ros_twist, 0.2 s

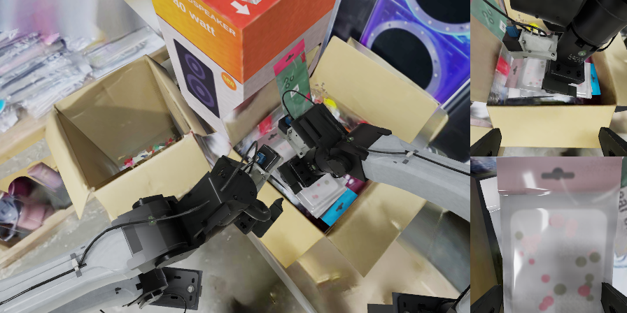R 288 6 479, 22 25 -94, 68 -73 -4, 91. L 189 96 616, 58 -48 -65, -64 -77 0, 92. Camera -3 101 1200, 39 7 -92, 11 -99 -3

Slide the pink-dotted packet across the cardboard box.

right_twist: {linear: {x: 0.000, y: 0.000, z: 0.000}, angular: {x: -0.01, y: -0.01, z: 0.02}}
right_gripper: {position: 0.092}
left_twist: {linear: {x: 0.000, y: 0.000, z: 0.000}, angular: {x: 0.00, y: 0.00, z: 0.00}}
left_gripper: {position: 0.092}
